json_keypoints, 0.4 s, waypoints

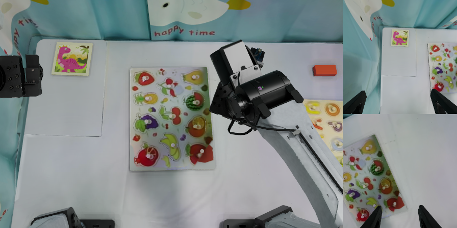R 272 -141 167, 31 -4 -95, -35 -93 -8, 52. L 278 281 321, 50 2 -86, 2 -100 -1, 94. Camera 9 -1 868, 33 0 -94, 0 -100 0
{"right": {"points": [235.2, -136.8, 281.0, 284.3, -107.6, 169.5, 259.3, -174.9, 164.1]}, "left": {"points": [217.6, 278.0, 424.6, 279.2, 224.2, 320.0, 276.6, 337.7, 321.7]}}

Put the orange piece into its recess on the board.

{"right": {"points": [225.0, -213.2, 356.8, 276.4, -170.2, 247.4, 265.0, -259.9, 244.2]}, "left": {"points": [217.6, 277.9, 424.7, 279.2, 223.5, 320.2, 276.6, 338.0, 321.8]}}
